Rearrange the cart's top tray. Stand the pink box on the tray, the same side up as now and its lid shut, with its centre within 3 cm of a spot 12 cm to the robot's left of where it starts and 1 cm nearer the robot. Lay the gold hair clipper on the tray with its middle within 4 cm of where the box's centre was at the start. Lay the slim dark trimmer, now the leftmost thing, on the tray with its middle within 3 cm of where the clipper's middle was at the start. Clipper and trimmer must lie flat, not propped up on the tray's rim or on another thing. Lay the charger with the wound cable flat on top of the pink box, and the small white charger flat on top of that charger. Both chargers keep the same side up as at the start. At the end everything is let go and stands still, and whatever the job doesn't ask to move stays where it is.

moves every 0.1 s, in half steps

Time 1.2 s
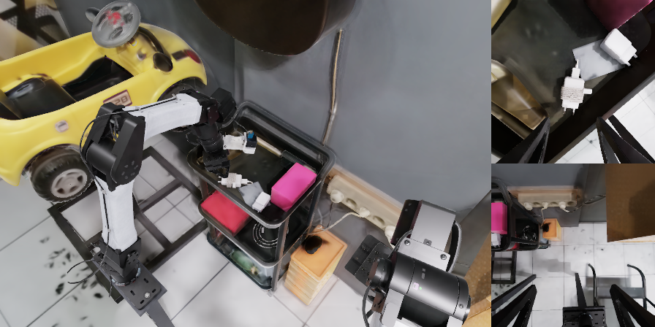C551 R563644304532588534573500432095 L486699404523597498504496400061

L528532515506536501500
L518506512508522497500
L509496506505512496500
L507496503502508499500
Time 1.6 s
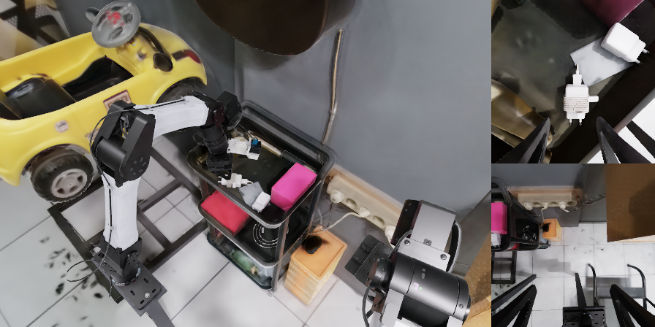C551 R563644304532588534573500432095 L488702406523597498493499400061

L506496501
L504496499
L503498498
L501502494
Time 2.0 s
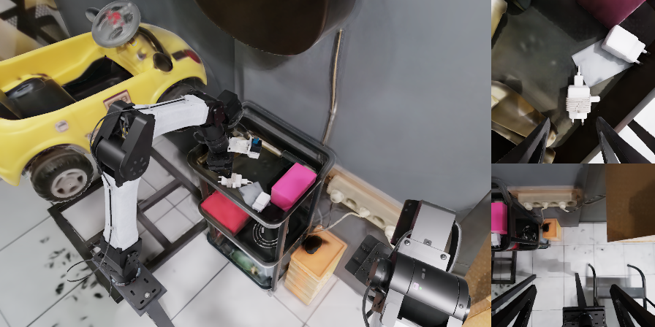C551 R563644304532588534573500432095 L488701407524597499492500400061

L501502494
L499502496
hold
hold
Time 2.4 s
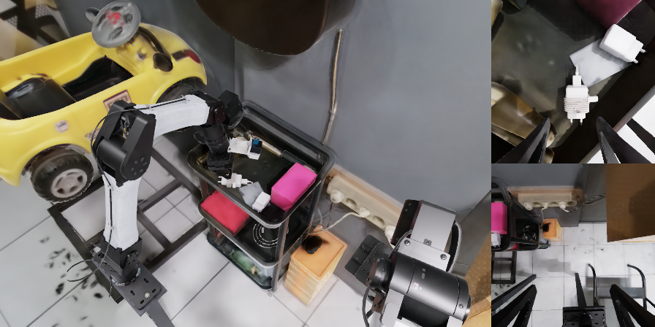C551 R563644304532588534573500432095 L488701406523597497491499400061

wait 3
L500500497
L501500494500502500500
L501500494
L501502494
L499502496
L498502497
L498502497
L498502497
L503522500503500498500
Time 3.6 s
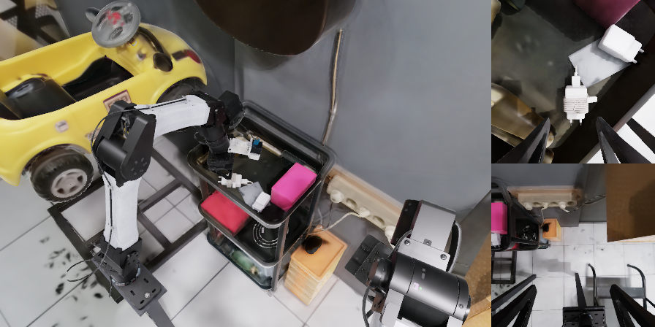C551 R563644304532588534573500432095 L489702406523597497490499400061

L507542507505498496500
L504552505
L505550506503498498500
L502540503502500499500
